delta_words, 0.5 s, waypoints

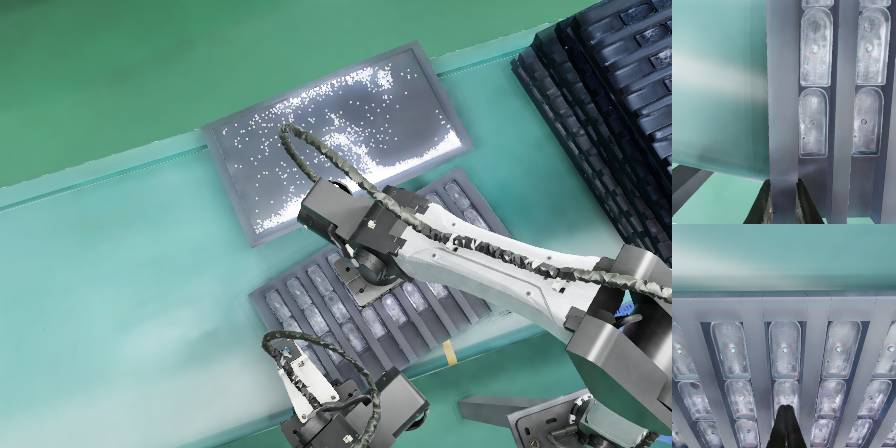R 55 821 149, 1 100 -1, 84 0 54, 1. L -23 833 -14, -19 94 28, 84 1 54, 18. Camera 860, 0 96 26, 100 0 0

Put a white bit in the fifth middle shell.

R right 1 down 8 near 1 tipaway 0 close 1 L right 0 tipaway 0 close 2
